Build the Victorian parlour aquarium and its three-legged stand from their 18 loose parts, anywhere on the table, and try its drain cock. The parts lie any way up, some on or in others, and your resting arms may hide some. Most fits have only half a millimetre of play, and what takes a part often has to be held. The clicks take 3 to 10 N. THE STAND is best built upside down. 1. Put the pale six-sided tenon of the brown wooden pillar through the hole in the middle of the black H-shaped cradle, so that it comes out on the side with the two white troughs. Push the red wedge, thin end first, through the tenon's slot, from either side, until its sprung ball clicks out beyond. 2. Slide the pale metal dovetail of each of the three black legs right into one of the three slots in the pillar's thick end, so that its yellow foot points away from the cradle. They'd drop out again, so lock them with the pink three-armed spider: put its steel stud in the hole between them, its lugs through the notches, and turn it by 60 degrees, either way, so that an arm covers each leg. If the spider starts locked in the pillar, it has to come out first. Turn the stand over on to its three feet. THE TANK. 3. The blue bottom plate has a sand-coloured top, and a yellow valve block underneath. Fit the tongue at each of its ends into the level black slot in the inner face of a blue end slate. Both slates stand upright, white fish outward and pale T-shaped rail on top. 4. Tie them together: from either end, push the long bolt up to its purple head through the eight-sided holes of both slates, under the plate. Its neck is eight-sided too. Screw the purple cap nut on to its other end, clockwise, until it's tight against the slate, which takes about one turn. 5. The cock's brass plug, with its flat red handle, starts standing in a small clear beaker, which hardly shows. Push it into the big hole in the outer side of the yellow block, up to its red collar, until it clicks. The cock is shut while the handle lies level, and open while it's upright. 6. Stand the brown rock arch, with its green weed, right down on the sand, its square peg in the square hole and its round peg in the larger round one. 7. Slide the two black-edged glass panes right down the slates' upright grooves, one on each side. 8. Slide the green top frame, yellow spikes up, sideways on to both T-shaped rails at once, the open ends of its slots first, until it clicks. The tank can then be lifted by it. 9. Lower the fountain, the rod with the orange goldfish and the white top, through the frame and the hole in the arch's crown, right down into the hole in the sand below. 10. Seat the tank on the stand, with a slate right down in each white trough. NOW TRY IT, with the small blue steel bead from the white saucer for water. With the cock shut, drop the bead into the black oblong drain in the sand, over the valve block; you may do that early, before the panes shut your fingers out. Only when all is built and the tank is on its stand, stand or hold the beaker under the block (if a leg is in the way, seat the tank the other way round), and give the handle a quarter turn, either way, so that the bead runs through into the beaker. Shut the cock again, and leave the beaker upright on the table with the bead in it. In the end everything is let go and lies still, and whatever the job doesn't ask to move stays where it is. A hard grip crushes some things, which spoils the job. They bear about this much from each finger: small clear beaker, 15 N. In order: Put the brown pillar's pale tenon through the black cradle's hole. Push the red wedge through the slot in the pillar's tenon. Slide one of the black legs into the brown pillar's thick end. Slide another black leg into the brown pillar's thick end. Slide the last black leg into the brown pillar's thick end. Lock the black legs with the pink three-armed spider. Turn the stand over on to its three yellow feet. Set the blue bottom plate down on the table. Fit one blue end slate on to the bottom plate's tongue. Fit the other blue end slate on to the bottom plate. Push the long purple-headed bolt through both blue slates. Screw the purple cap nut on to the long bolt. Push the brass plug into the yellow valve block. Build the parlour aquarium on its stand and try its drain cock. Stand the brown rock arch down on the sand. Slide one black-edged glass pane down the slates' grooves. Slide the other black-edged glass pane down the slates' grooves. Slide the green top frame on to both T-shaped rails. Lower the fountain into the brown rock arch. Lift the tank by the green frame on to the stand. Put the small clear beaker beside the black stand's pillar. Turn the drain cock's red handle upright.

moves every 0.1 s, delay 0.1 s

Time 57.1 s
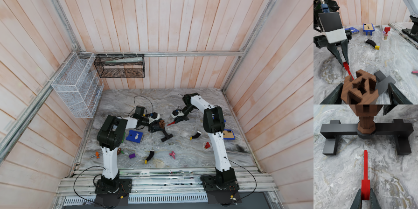C551 R534712382437571467453500588012 L512697368597524493493500400067

L499504507501496502500
L499504507501496502500
L499504506501496502500
L499503506501496502500
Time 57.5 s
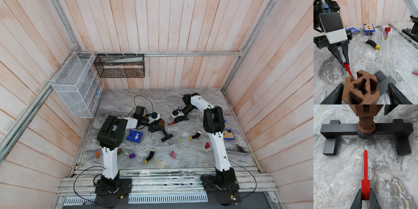C551 R534712382437571467453500588012 L512697368597524493493500400067

L499503506501496503500
L499503506501496503500
L499503507501496503500
L499503506501496502500
L499503506501496502500
L499503506501496502500
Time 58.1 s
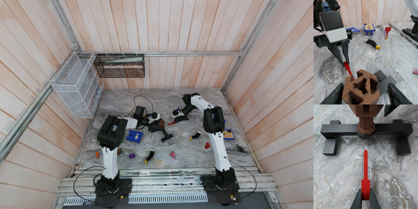C551 R534712382437571467453500588012 L512697368597524493493500400067

L499503506501496502500
L499502506501496502500
L499503506501497502500
L499502506501497502500
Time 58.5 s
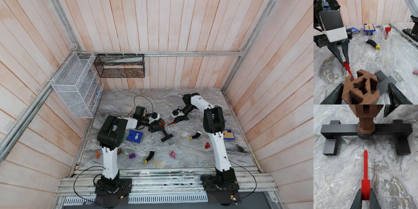C551 R534712382437571467453500588012 L512697368597524494494500400067

L499502506501497502500
L499502506501496502500
L499502506501497502500
L499502506501497502500
L499502506501497502500
L499502506501497502500
L499502506501497502500
L499502506501497502500
L499502506501497502500
L499502506501497502500
L499502506501497502500
L499502505501497502500
L500501505501497502500
L500500504
L500499503
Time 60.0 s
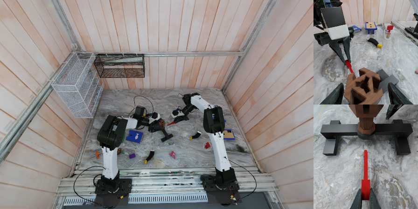C551 R534712382437571467453500588012 L511698369596526496495500400067

L500499502
L500498502
L500498501
L500498501
L500498501
L500498501
L500498501
L500498501500500500460
